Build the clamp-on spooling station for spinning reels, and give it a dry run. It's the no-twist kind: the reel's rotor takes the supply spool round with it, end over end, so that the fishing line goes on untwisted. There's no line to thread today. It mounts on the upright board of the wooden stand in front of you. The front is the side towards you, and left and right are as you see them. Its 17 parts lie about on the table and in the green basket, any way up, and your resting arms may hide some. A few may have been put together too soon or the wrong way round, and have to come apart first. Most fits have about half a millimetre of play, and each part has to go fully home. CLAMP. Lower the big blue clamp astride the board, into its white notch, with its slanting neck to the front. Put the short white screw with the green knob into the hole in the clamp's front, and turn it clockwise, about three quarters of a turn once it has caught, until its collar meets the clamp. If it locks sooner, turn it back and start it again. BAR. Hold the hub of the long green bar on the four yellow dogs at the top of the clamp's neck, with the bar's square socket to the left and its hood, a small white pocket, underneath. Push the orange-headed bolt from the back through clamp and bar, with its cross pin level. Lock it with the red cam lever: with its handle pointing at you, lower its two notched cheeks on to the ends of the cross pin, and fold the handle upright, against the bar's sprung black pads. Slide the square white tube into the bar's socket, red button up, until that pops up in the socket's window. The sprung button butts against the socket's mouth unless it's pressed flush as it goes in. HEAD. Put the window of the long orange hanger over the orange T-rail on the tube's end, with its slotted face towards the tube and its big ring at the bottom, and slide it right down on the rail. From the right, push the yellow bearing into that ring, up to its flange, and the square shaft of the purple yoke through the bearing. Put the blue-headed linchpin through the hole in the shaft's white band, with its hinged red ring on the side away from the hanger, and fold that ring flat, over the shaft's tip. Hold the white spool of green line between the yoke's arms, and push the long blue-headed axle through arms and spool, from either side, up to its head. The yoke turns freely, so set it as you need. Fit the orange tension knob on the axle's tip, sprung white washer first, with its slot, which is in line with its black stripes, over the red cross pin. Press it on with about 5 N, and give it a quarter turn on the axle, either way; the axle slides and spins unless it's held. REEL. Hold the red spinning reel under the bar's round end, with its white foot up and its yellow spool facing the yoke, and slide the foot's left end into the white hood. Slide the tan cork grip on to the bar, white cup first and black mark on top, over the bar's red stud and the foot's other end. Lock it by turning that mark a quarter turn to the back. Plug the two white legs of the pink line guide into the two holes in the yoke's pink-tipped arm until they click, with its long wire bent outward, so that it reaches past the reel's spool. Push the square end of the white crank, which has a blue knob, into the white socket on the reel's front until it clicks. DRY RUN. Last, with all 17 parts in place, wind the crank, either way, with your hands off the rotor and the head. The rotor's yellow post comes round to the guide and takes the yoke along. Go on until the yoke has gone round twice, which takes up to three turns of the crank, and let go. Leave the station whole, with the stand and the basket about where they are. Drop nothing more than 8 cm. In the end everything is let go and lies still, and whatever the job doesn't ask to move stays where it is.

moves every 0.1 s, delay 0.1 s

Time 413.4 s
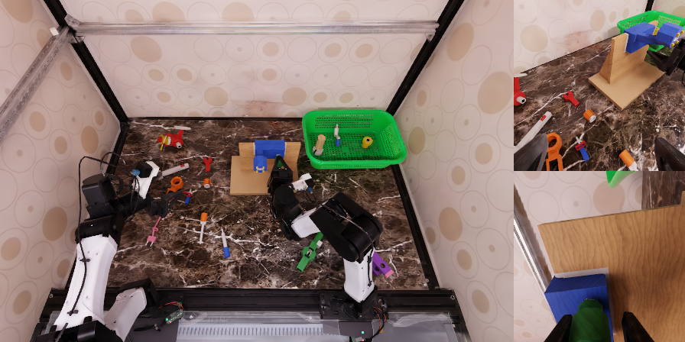C558 R514693383498501600494600499041 L432674350562537570575498434090

R501493497504501419500
R501493497504501417500
R501493497504502417500
R502493497504501439460
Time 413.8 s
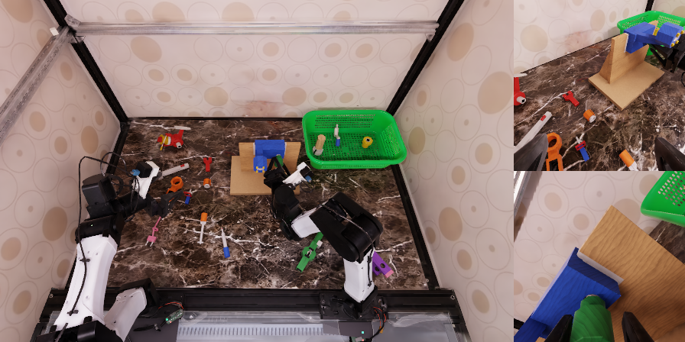C558 R514693383498501600565576501041 L432674350562537570575498434090

R501493497503501462460
R502495497502500481471
R502495497502500490471
R502495497502500494471
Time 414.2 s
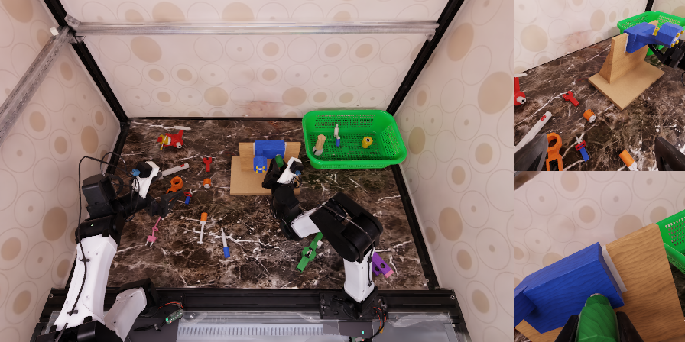C558 R514693383497500600589546502029 L432674350562537570575498434090

R502494497502500497490
R502494497
R502495497
R502495498
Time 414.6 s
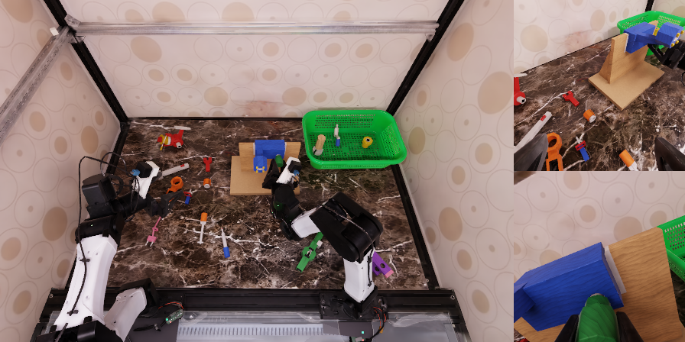C558 R514693383497500600591541503029 L432674350562537570575498434090

R501495498
R501495498
R501495498
R501495498
R501495498500500525490
R501495499499499548490
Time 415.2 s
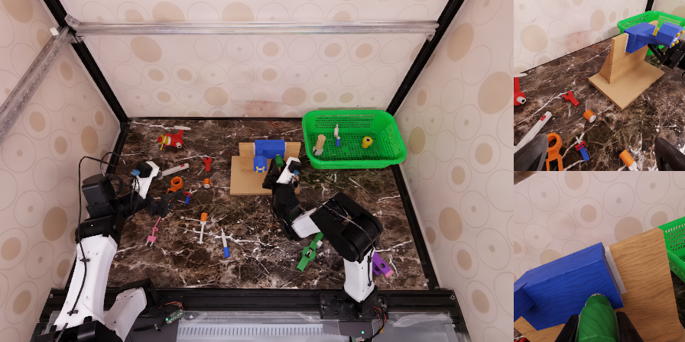C558 R514693383497500600591541503029 L432674350562537570575498434090

R501495501499499568490
R501495503498499579490
R502495504498499584490
R502496506497499587490
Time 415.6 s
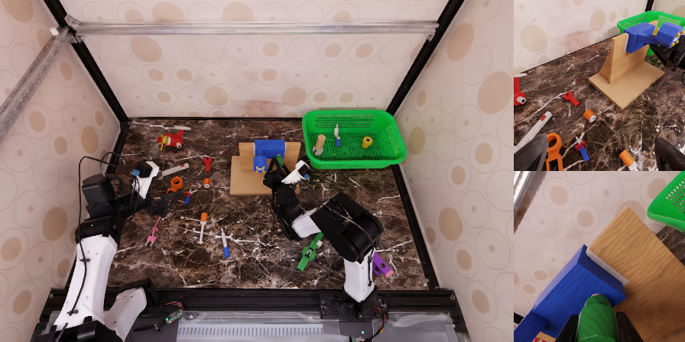C558 R513692383495500600557582503029 L432674350562537570575498434090

R503497506497499588490
R502497507497499588490
R501498506497500565490
R501499507498500542490
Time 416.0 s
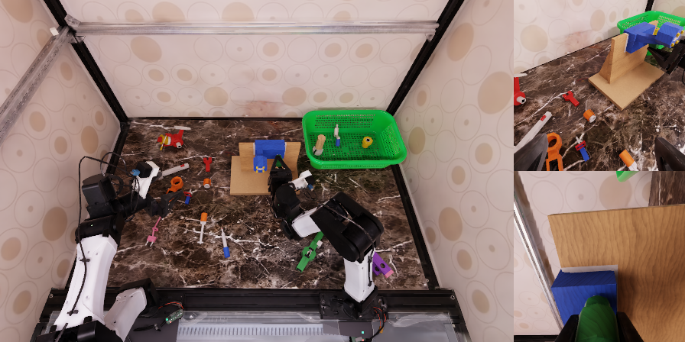C558 R513691384495498600482598501029 L432674350562537570575498434090

R500500509498501523490
R500500510499501513490
R500500500500500500490
R500500500500500500490
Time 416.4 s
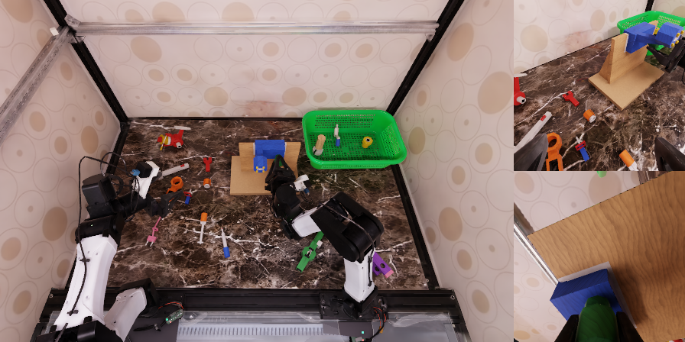C558 R513691384495498600460592500029 L432674350562537570575498434090

hold
hold
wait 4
R500500501500500501514
R500500501500500501513
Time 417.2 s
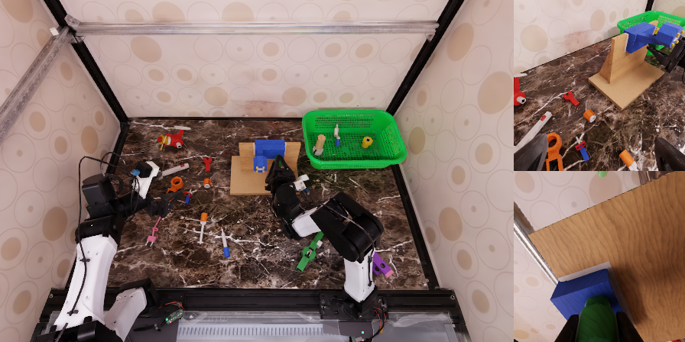C558 R513691384495498600461592500029 L432674350562537570575498434090

R500500501500500501512
hold
hold
hold
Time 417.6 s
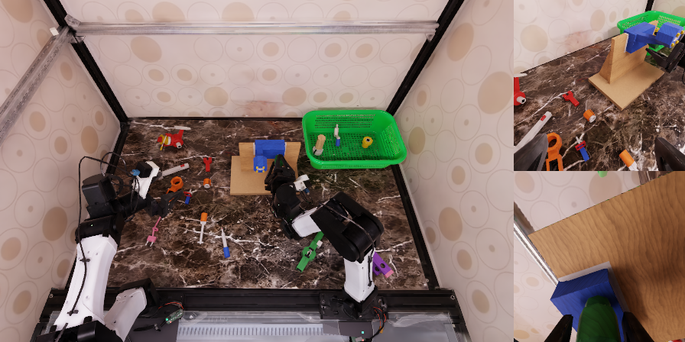C558 R513691384495498600461592500041 L432674350562537570575498434090

R501501498499501502500
R502501496499502502500
R502501496500503479500
R503501496501504455500
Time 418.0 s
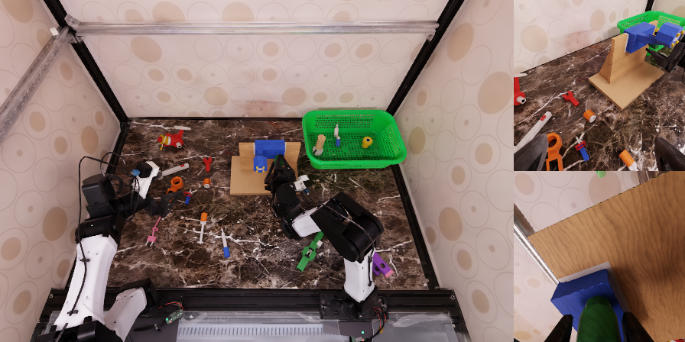C558 R513691384495498600460592500041 L432674350562537570575498434090

R503501497501504435500
R502501497502504425500
R502501497502504420500
R502501497502504417500
